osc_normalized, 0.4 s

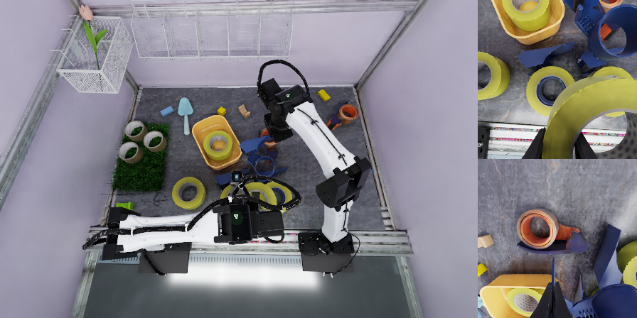R 371 -110 179, 16 -2 -99, -92 -36 -14, 3. L 115 15 202, 49 1 -87, 6 -100 3, 28. Camera 0 0 851, 38 3 -93, 2 -100 -3

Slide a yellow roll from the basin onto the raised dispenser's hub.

[0.000, 0.000, 0.000, 0.000, 0.000, 0.000, 1.00, 0.002, -0.004, 0.005, -0.001, -0.014, 0.006, 1.00]
